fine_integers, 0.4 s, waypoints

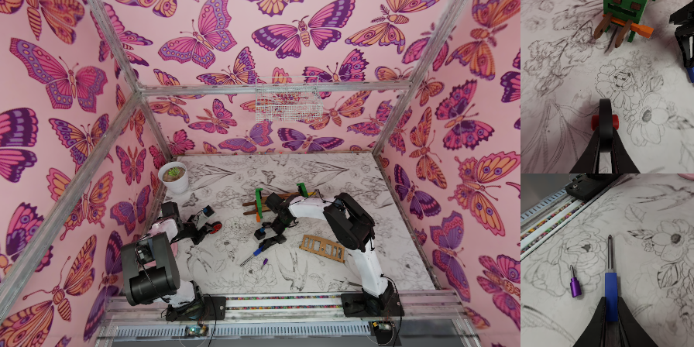R 208 69 16, -49 58 -65, 79 61 -5, 15. L 280 283 50, 39 -58 -71, -82 -57 1, 14. Camera -125 71 887, 64 0 -77, -2 -100 -2
20832,6930,1611,-10416,-20642,-4204,1542,28020,28284,4970,23165,-12112,9457,1388

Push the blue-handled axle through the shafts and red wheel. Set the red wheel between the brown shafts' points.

20945,7840,5486,-14093,-18996,-6462,0,33400,23852,6445,20243,-14680,8848,0
